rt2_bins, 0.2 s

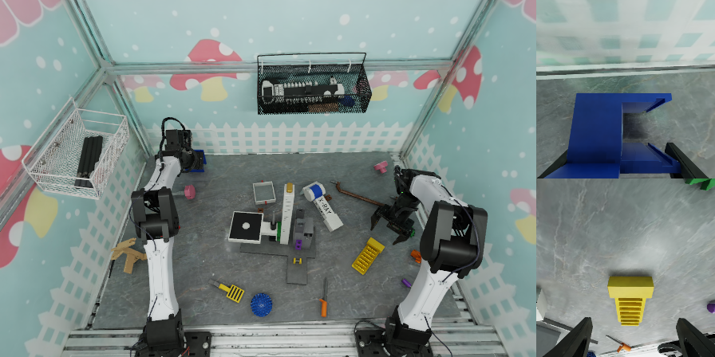R 309 -348 70, -18 17 -97, -69 -73 0, 77. L 645 351 77, 66 -3 -75, -5 -100 0, 79. Camera -121 48 892, 63 -1 -77, -1 -100 0

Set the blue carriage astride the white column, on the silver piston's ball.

0 128 128 128 128 128 128 48 128 128 128 128 128 128 151
